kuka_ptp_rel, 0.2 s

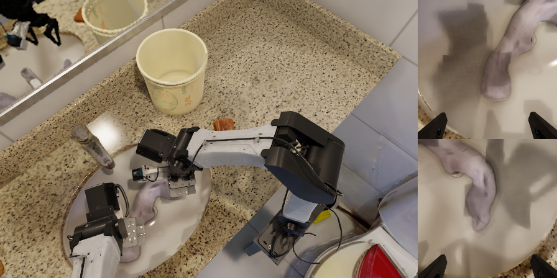R joints 24 97 58 -38 5 -34, 311 -107 29, 23 1 -97, 82 -54 19, 95. L joints -27 97 55 -38 -11 10, 301 117 23, 25 10 -96, -56 -80 -23, 95. Camera 64 16 796, 30 -30 -90, -71 -71 0

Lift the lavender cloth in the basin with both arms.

R: PTP_REL {A1 0.19, A2 0.74, A3 -0.54, A4 1.10, A5 0.15, A6 -1.04}
L: PTP_REL {A1 -0.33, A2 0.94, A3 -0.53, A4 1.12, A5 -0.33, A6 0.26}
